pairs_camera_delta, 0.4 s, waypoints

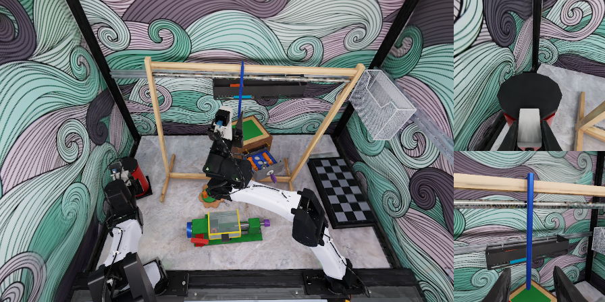R 22 -111 632, 32 -90 31, 94 26 -22, 41. L -388 99 820, -39 -49 78, 91 -31 26, 22. Camera 888, 0 -65 -76

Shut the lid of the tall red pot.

R: position x=+0 y=+0 z=+0 grip=+1 | L: position x=+2 y=+19 z=+16 rotation rx=+5.8 ry=-1.9 rz=+1.6 grip=-5
